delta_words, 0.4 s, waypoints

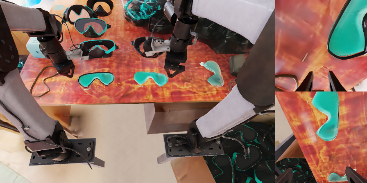R 144 415 364, 0 100 0, 20 0 98, 91. L -288 514 393, 2 100 -1, 59 -2 -81, 29. Camera 555, 3 86 51, 100 -3 0

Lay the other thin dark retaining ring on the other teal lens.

R right 0 open 1 L left 96 up 6 near 39 ccw 33 tipleft 1 open 1
